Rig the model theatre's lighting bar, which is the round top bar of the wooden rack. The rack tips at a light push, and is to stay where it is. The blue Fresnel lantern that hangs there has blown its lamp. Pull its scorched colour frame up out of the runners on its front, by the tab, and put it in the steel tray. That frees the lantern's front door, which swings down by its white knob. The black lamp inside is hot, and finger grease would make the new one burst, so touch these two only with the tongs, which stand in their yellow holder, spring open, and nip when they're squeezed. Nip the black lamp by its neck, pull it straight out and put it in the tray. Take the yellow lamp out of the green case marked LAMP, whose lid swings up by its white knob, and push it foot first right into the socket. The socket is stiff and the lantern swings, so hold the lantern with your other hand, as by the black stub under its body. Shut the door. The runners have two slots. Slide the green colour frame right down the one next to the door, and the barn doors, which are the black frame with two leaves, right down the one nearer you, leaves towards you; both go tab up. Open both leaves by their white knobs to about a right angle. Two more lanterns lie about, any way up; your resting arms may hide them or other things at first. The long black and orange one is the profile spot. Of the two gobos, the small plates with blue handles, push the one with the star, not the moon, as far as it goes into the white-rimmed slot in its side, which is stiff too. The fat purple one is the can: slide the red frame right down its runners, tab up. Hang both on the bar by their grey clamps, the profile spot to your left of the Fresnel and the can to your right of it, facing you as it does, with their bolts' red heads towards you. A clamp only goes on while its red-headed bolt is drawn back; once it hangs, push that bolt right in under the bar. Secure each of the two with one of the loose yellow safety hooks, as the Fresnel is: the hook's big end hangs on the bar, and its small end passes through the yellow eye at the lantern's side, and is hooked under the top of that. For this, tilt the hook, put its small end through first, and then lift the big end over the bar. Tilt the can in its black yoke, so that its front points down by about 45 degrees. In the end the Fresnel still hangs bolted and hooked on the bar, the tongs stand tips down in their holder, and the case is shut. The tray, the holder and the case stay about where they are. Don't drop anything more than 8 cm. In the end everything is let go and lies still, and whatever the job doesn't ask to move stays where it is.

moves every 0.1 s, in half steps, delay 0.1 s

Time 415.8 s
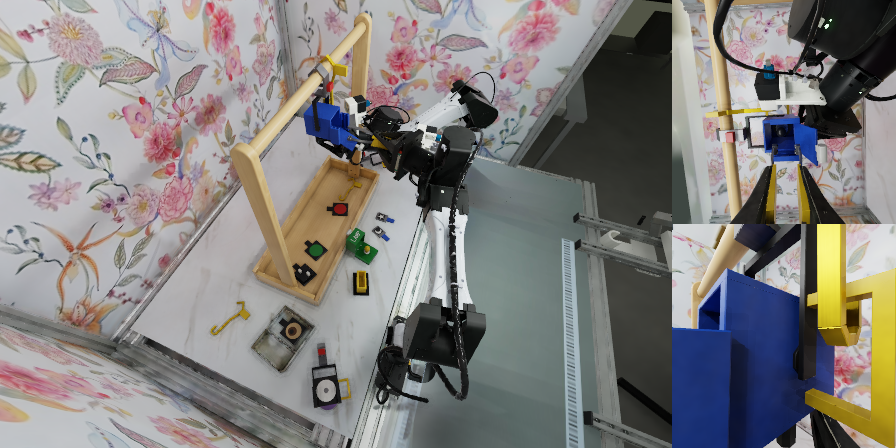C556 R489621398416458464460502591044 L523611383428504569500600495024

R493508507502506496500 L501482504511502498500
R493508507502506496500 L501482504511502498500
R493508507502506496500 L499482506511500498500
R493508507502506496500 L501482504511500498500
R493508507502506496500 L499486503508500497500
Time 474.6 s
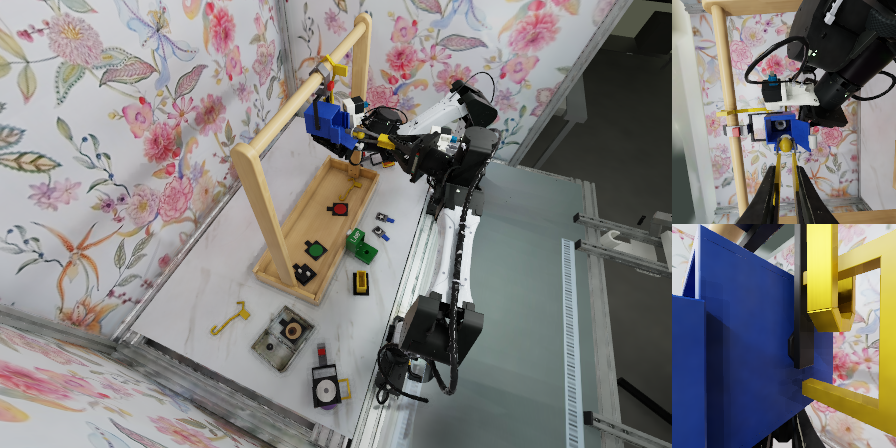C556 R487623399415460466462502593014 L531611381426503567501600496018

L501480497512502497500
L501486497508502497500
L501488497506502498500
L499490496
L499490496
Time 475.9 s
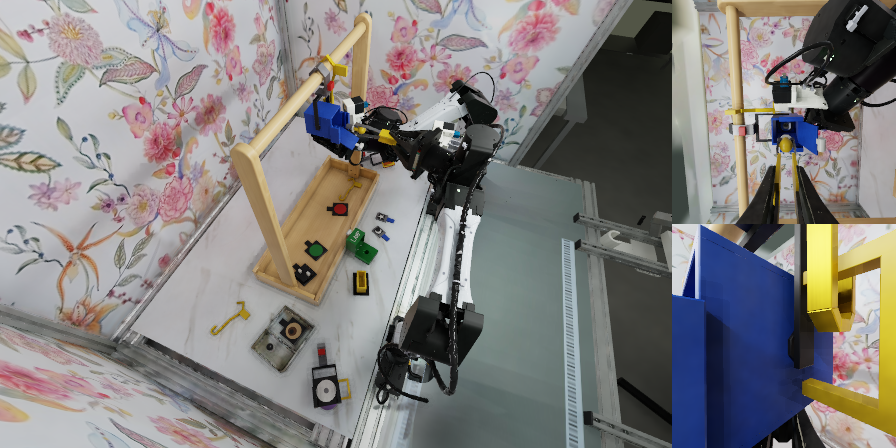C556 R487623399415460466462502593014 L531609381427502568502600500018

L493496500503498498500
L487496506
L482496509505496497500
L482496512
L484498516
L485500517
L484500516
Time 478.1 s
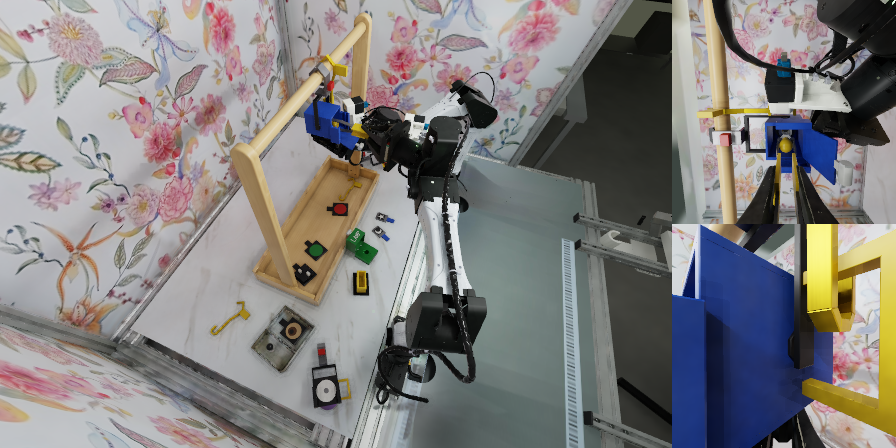C556 R487623399415460466462502593014 L516609387425502566503600500018

L493498512
L499498510
L503498508
L502498506
L500498507
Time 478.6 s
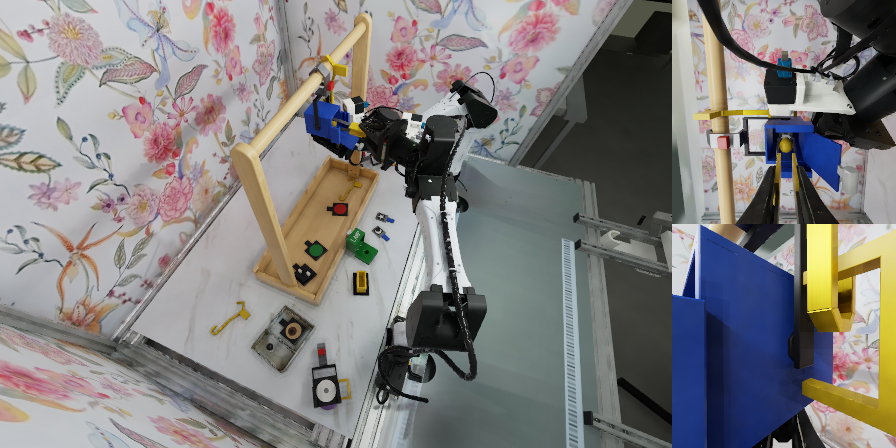C556 R487623399415460466462502593014 L515609388426502567503600500018

L502498506
L502498506
L500498507
L500498507
L500498507
L502498506
L501498504
L501498504
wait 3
L501500504
hold
hold
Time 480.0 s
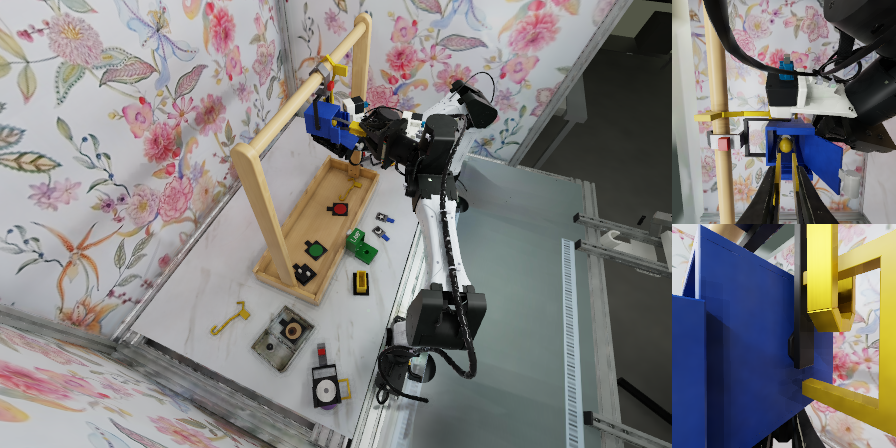C556 R487623399415460466462502593014 L515609389426502567503600501018

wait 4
L498500501
L496500501
L492500503
L492502503
L492502503
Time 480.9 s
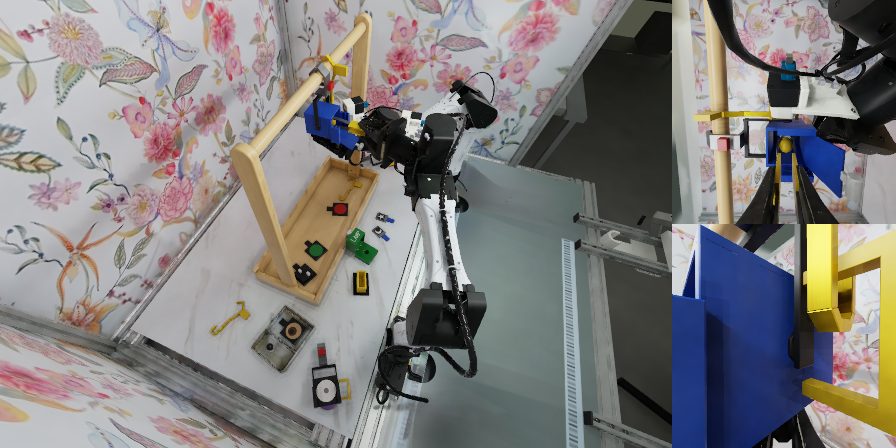C556 R487623399415460466462502593014 L514609389426502567504600502018

L493500504
L492500503
L492500503
L494498502
L496498501
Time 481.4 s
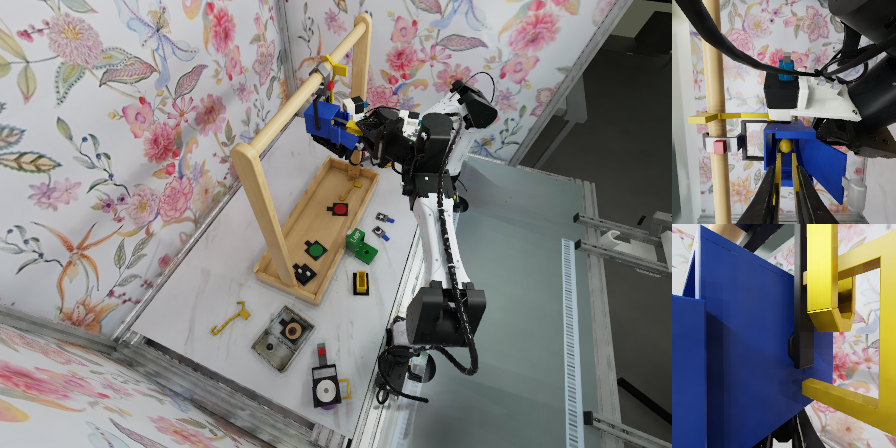C556 R487623399415460466462502593014 L513609390426502567504600501018

L497498499
L497498499
L497498499
L497498499
L497498499
L497498499
L491498501
L488498503
L486498504
L486498504
L488498503
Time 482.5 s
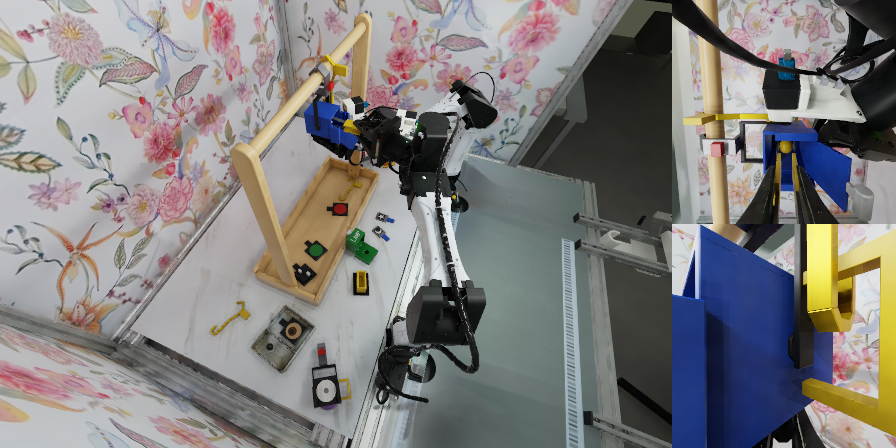C556 R487623399415460466462502593014 L511609391426502567504600501018

L488498503
L486498504
L486498504
L488498503
R502498496 L488498501
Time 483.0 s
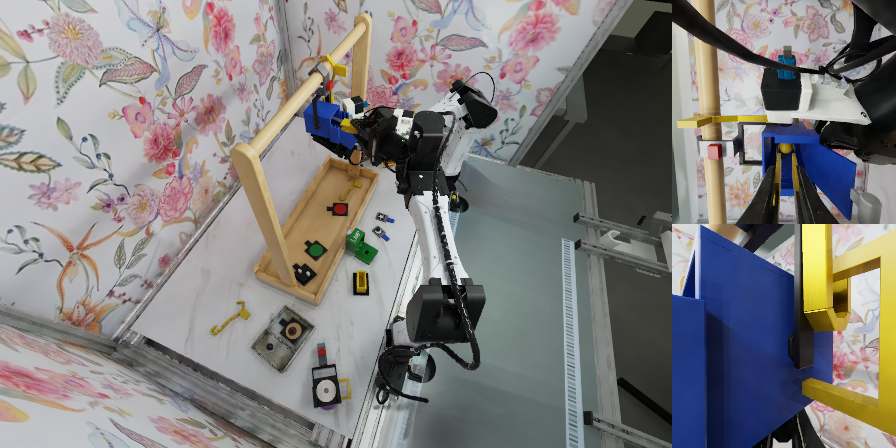C556 R487623400414460467463502593014 L510609392427502568504600501018

R501500494 L488498501
R501500494 L488498501
R501500494 L490498499
R501500494 L490498499
R501500494 L490498499
R501500494 L490498499
R501500494 L490498499
R501500494 L490498499
R502500496 L490498499
R501500494 L490498499
R501500494 L490498499
R502500496 L490498499
R502500496 L490498499
R502500496 L490498499
R502500496 L490498499
R501500494 L490498499
R502500496 L490498499
R502500496 L490498499
R502500496 L490498499
R501500494 L490498499
R502500496 L489500498
R502500496 L490498499
R502500496 L490500499
R501500494 L492498498
R502500496 L495498496500500500500
R502500496 L498498497
R502500496 L499498496
L499498496
R502500496 L499498496
L499498496
R502500496 L499498496
L499498496
L499498496
L499498496
L499498496
L499498496500500500514
L499498496
L499498496499500498496
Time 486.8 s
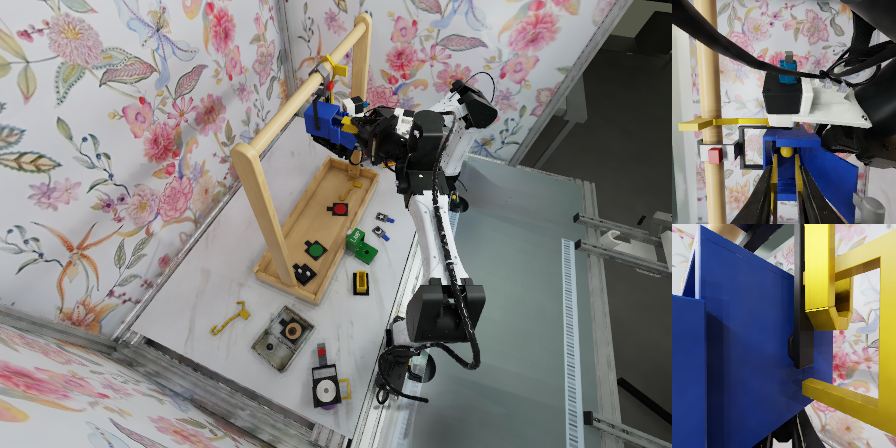C556 R487623399415460465461503592014 L510609392427502569504600501031

R498498504 L501500494499498498491
R499498506 L502502496
R499498506 L502504496
R498498504 L502504496
R498498504 L503504498
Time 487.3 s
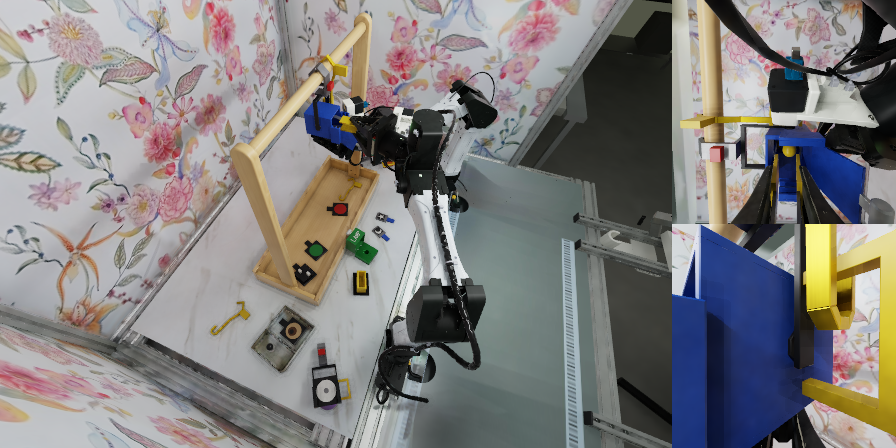C556 R487623399415460465461503592014 L510608392427502569505600502023

R498498504 L503504498
R498498504 L503506498
R499498506 L503504498
R498498504 L503506498
R498498504 L503506498
R498498504 L503504498
R499498506 L503506498
R499498506 L503506498
R498498504 L503506498
R498498504 L503506498
R498498504 L503504498
R498498504 L503506498
R499498506 L502504496
R498498504 L502504496
R499498503 L501506497
R498498504 L501504497
R499498506 L502506496
R498498504 L503504498
R498498504 L502504496
R498498504 L502504496
R498498504 L501504497
R498498504 L502504496
R498498504 L502504496
R499498503 L502504496
L502506496
L502504496
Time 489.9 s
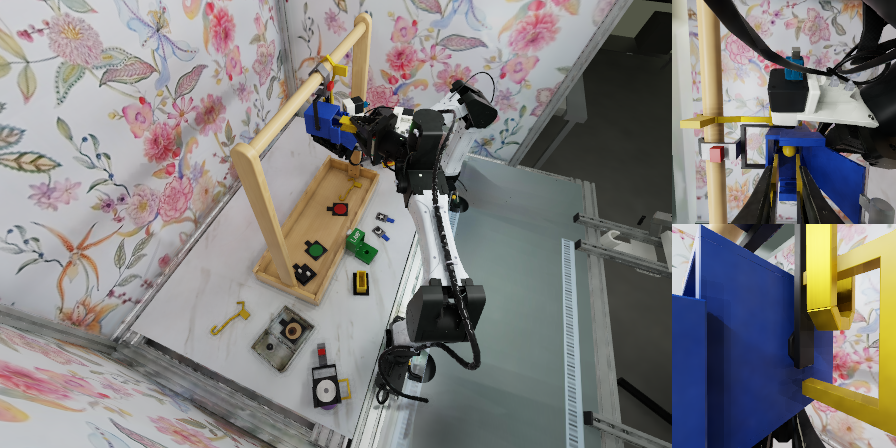C556 R487623399415460466462502592014 L510608392427502569505600502023

L508504494
L513504491
L517504489
L523504487
L523504484
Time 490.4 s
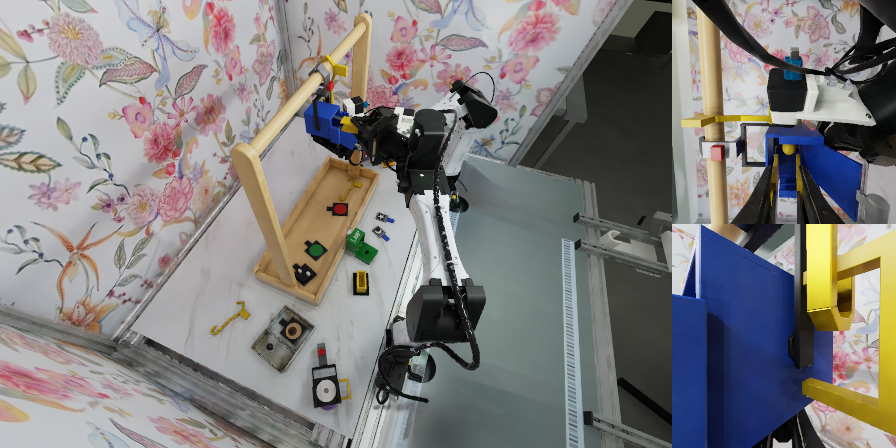C556 R487623399415460466462502593014 L511608391427502568505600502023

L521502481
L522502478
L522504476
L528506474
L534508472
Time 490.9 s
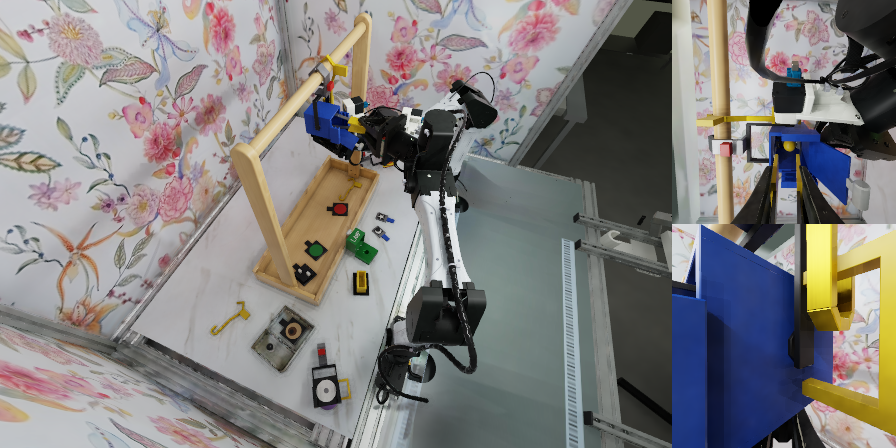C556 R487623399415460466462502593014 L515607390427502568505600502023

L539508469
L539510469
L526512473
L521512474
L519514475
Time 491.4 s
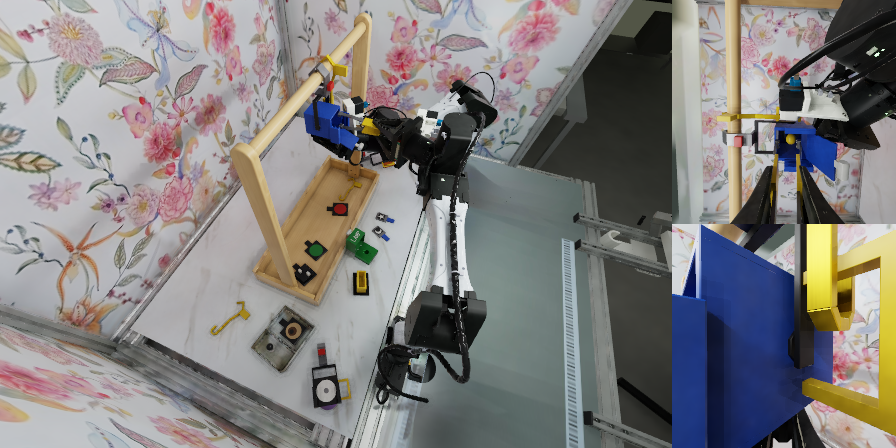C556 R487623399415460466462502593014 L522606387427501569505600503023

L523514477
L518514481
L514514481
L514514481
L517514482
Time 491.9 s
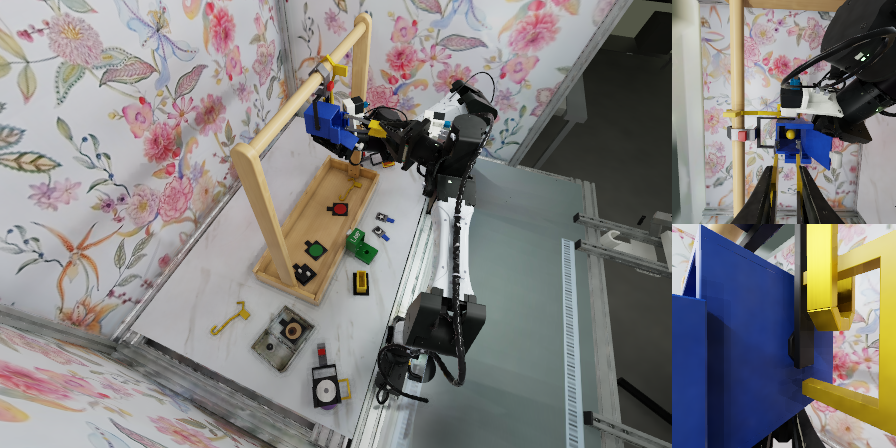C556 R487623399415460466462502593014 L526606385427501568505600503023

L518514481
L514516481
L509516484
L503516486
L502514489
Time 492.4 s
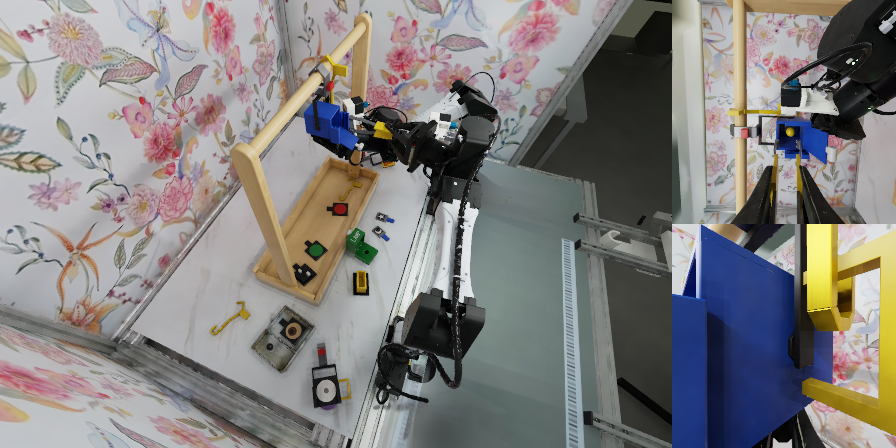C556 R487623399415460466462502593014 L529606383427501568505600503023

L502514489
L503514491
L503514491
L503514491
L503514491
L503514491
L502510492
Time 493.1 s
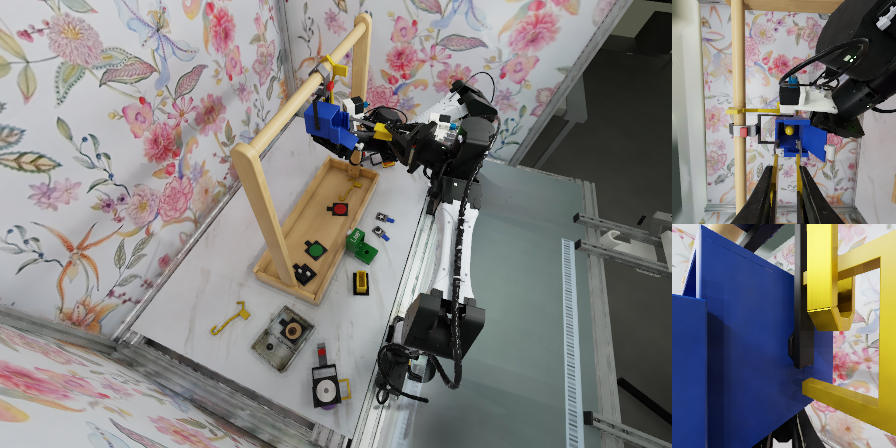C556 R487623399415460466462502593014 L529607383426502568505600502023

L501506494
L501504497
L500504500
L500504500
hold
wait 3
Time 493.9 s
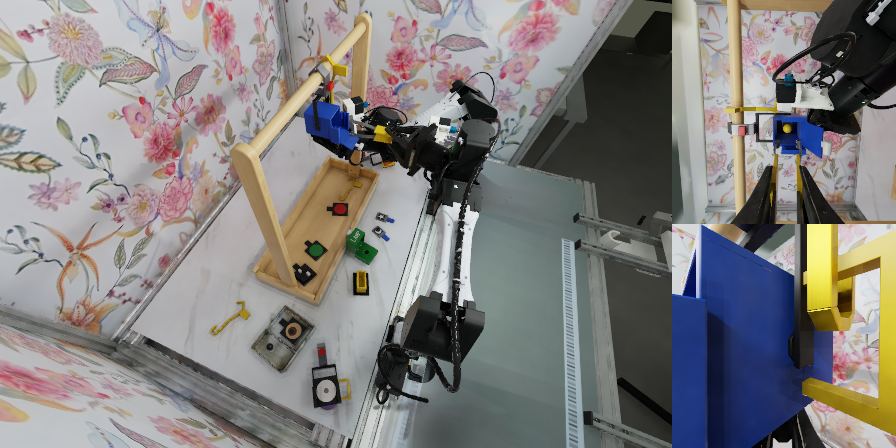C556 R487623399415460466462502593014 L529608382426502568504600501023

hold
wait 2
R501500502499500498533 L528498506504502495500
R500500500499500498533 L553498511505502489500
R512508507499502498524 L573498516508504483500
R519524518501504494500 L577498521509500477500
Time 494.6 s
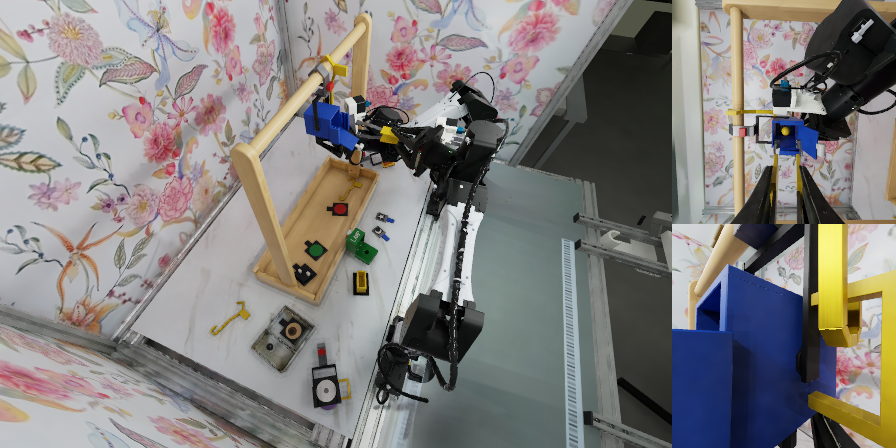C556 R488621398417457465461501592044 L534608382428503570507600503023

R528538524501504490500 L566508516508498476500
R532546527501504490500 L557518513507494474500
R525548527499504488500 L543526507505494475500
R517554525500504486500 L536528507503492476500
R503552522502504484500 L529534504502492477500
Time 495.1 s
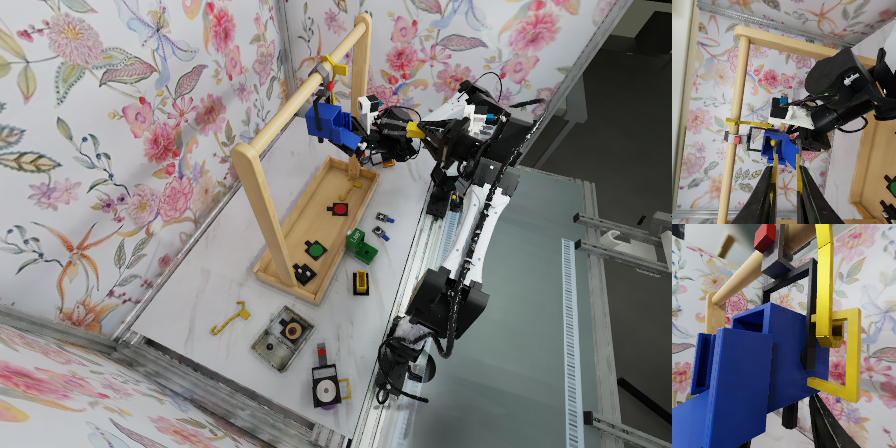C556 R497620399419454464459499591045 L549608385431511572525596509023

R492548520501504483500 L527534501503492479500
R487546516499504484500 L521542498502492477500
R484546516501504483500 L518542498503492476500
R484548516499506481500 L513546498504492473500
R484550516499506481500 L512552497504492473500
